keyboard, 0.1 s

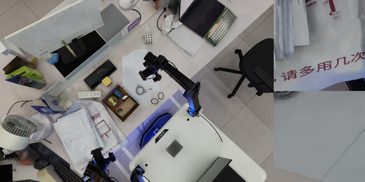R 101 1132 275, -16 98 -9, -53 -1 85, 83. L -215 1102 -281, -12 94 32, 93 0 37, 87. Camera 1279, 0 99 13, 100 0 0

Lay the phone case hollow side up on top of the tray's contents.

R> d2 w2 x1
